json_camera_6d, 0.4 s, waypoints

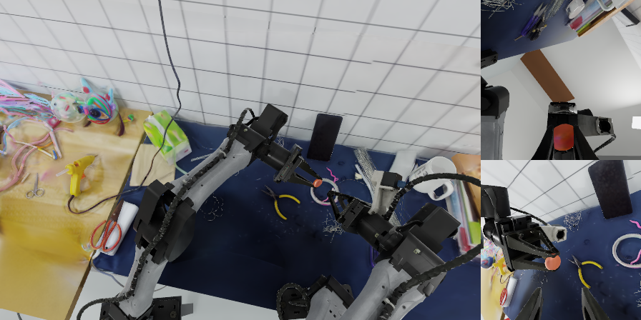R 222 85 615, -41 -49 77, 76 28 58, 40. L 182 51 658, 84 54 -2, 52 -83 -22, 20. Camera 819, 0 -46 -89
{"right": {"position": [0.222, 0.085, 0.615], "rotation": [0.499, -0.828, -0.256, 0.765, 0.282, 0.580], "gripper": 0.040}, "left": {"position": [0.182, 0.051, 0.658], "rotation": [0.133, -0.171, 0.976, 0.519, -0.827, -0.216], "gripper": 0.020}}

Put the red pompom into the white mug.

{"right": {"position": [0.193, 0.057, 0.651], "rotation": [0.524, -0.821, -0.227, 0.724, 0.288, 0.627], "gripper": 0.040}, "left": {"position": [0.182, 0.051, 0.657], "rotation": [0.133, -0.174, 0.976, 0.519, -0.827, -0.219], "gripper": 0.018}}
